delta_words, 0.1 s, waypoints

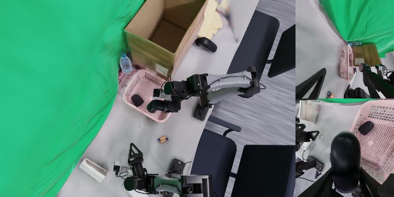R 91 1013 246, -46 86 -23, 10 31 94, 56. L -86 1083 39, -32 21 92, 14 -95 27, 91. Camera 1200, 0 96 27, 100 0 0

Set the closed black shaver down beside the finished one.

R right 45 down 4 away 30 cw 9 tipright 2 close 6 L right 0 tipaway 0 open 1
